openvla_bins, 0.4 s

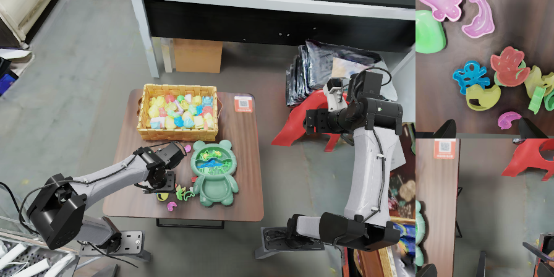R 339 -45 748, -3 1 100, 100 1 3, 92. L -164 180 894, -2 48 88, 100 -1 3, 59. Camera 933, 2 -50 -87

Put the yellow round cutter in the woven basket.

128 128 128 128 128 128 255 128 128 128 128 129 128 163
